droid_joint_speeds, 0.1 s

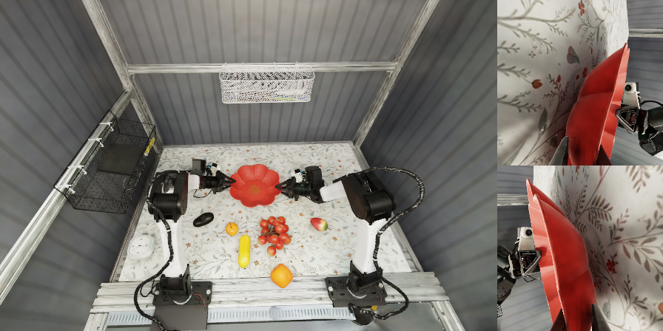R joints 13 118 54 26 -45 60, 414 -80 42, 37 82 -44, -18 -40 -90, 20. L joints -3 125 72 0 57 -40, 456 142 41, 27 -85 -45, 13 -43 89, 18. Camera -131 68 860, 65 -1 -76, -3 -100 -1

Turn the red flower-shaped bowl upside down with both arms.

[-0.02, 0.00, 0.00, 0.00, -0.01, -0.01, 0.82, -0.01, -0.01, -0.02, 0.03, 0.00, -0.01, 0.85]
